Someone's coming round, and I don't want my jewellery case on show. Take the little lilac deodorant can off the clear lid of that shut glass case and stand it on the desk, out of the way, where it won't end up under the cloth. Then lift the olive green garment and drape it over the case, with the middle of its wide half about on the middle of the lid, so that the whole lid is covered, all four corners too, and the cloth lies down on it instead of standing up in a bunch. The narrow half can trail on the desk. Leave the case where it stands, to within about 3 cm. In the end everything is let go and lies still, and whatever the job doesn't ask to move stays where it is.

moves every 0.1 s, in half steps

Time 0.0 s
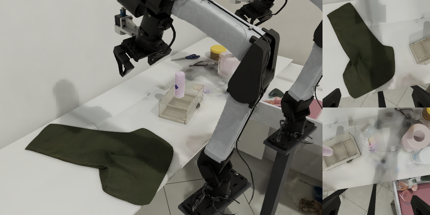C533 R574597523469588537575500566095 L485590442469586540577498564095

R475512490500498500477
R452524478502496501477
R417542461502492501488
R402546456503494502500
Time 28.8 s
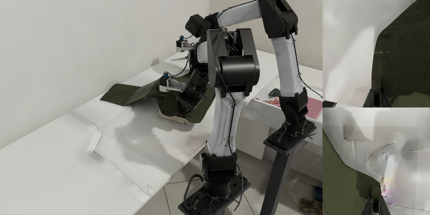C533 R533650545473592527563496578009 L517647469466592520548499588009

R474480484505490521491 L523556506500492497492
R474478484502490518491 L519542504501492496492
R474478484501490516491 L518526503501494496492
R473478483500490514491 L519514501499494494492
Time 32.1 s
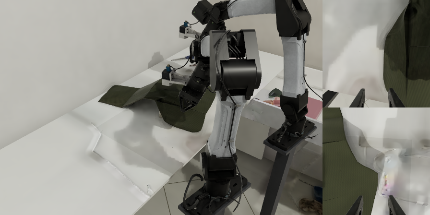C533 R532635542463588530559498581035 L519639469466592522545495589032

R539428417498478499500 L474388482499502516500
R535444408496474499500 L468396483497502518500
R528472415492474497500 L471414482497500515500
R524490427492478494500 L472428480498500513500
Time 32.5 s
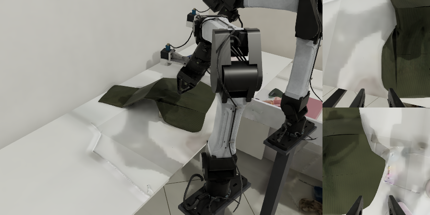C533 R537619530457585529548495587035 L516622470460588525547496588032

R516506453490486493500 L479454481496500509500
R508516471489492495500 L485472480498498506500
R504522483491496496500 L489482485
R501520488492498497500 L491486489
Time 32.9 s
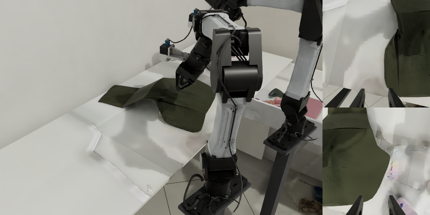C533 R539618527457586527545495589035 L515619469458588524548499588032

R500518490492498497500 L491484489
R500518490491498499500 L491484491
R499516492493498500500 L493486493
R499514494 L495490497
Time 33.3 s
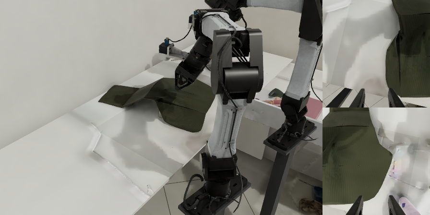C533 R539619525457587524544497590035 L514618468457587524547499588032

R498508499 L497494500
R499504502
R498504503
R498504503
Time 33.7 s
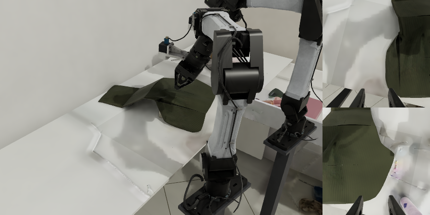C533 R539620525457587523544498590035 L514617468457587524546498589032

R499504504
R499502504
R499502504
hold
hold
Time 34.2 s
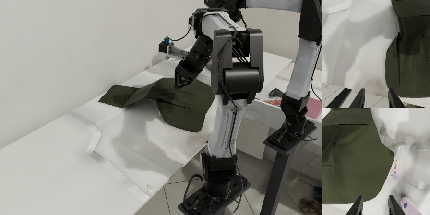C533 R539620525457588523544498590035 L514617468457587524546498589032

hold
hold
hold
hold
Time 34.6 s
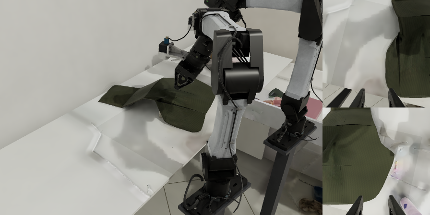C533 R538620525457587523544498590035 L514617468457587524546498589032

hold
hold
hold
hold
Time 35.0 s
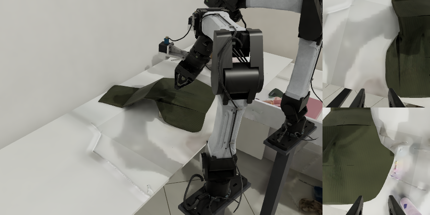C533 R538620525457587523543498590035 L514617468457587524546498589032

hold
hold
hold
hold
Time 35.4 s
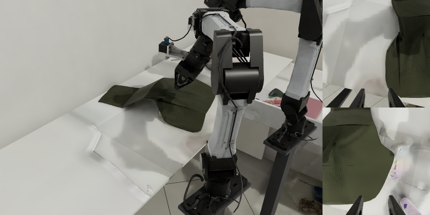C533 R538620525457587523543498590035 L514617468457587524546498589032

done
